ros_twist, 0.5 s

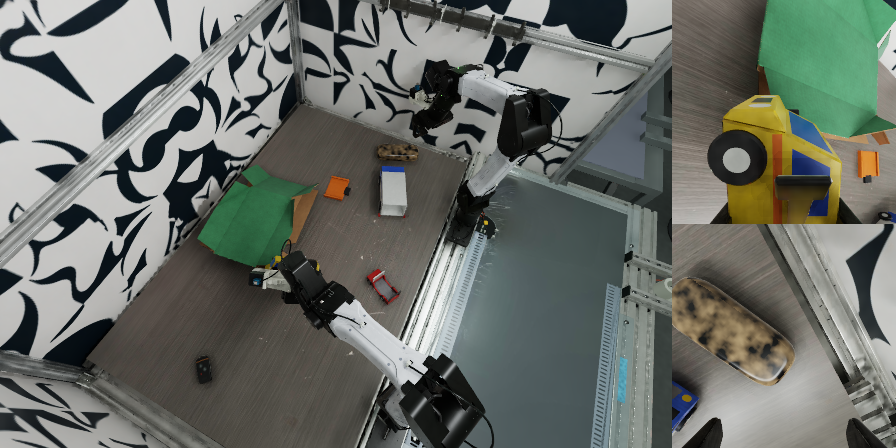R 231 -495 130, 23 -12 -97, -50 -87 -1, 74. L 368 149 160, 63 -34 -69, 22 -78 58, 49. Camera 127 384 944, 22 -45 -87, -90 -44 0

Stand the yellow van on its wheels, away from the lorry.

right_twist: {linear: {x: 0.000, y: 0.000, z: 0.000}, angular: {x: 0.00, y: 0.00, z: 0.00}}
right_gripper: {position: 0.075}
left_twist: {linear: {x: 0.031, y: 0.129, z: -0.042}, angular: {x: -0.32, y: -0.04, z: 0.31}}
left_gripper: {position: 0.035}
